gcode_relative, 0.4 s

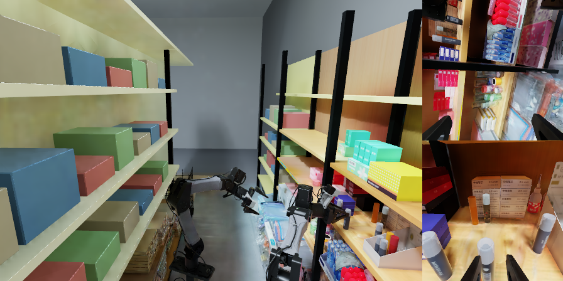R 158 -396 83, 37 -92 -8, -93 -37 -1, 30. L 224 -53 15, 7 -90 -43, -31 39 -87, 92. Camera -841 -213 574, 91 37 -21, 38 -93 0

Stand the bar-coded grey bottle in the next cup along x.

T1 G91 G1 X5.1 Y-9.3 Z-0.7 A-0.2 B-0.3 C0.0 S29.9
T2 G91 G1 X0.0 Y0.0 Z0.0 A0.0 B0.0 C0.0 S91.6
